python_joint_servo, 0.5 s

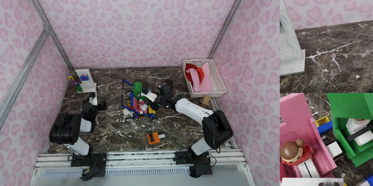R joints 31 87 55 -17 -20 -22, 313 -50 136, 35 62 -71, 87 -49 0, 12. L joints -3 91 15 63 0 3, 376 288 107, 97 -4 -24, -6 -100 -6, 95. Camera -178 11 986, 55 -1 -83, -2 -100 0
right.servo_j([0.533, 1.518, 0.958, -0.290, -0.352, -0.393])
right.gripper.move(0.012)
left.servo_j([-0.046, 1.587, 0.256, 1.102, 0.001, 0.060])
left.gripper.move(0.095)

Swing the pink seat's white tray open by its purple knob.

right.servo_j([0.700, 1.371, 0.816, -0.224, 0.081, 0.073])
right.gripper.move(0.009)
